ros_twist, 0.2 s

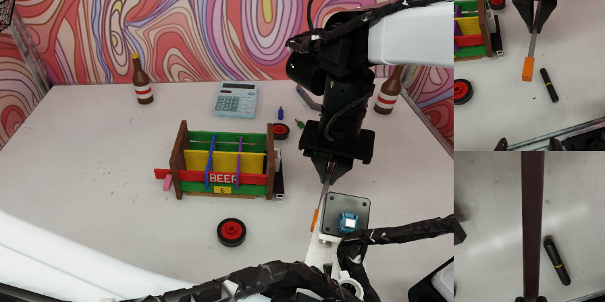R 214 -195 116, -3 -5 -100, -39 -92 5, 8. L 15 -124 186, 81 -28 -51, -30 -95 4, 29. Camera -127 -34 495, 74 2 -68, 0 -100 -3

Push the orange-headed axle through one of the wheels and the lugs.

right_twist: {linear: {x: -0.035, y: 0.024, z: 0.010}, angular: {x: 0.03, y: 0.00, z: 0.13}}
right_gripper: {position: 0.000}
left_twist: {linear: {x: 0.000, y: 0.000, z: 0.000}, angular: {x: 0.00, y: 0.00, z: 0.00}}
left_gripper: {position: 0.030}
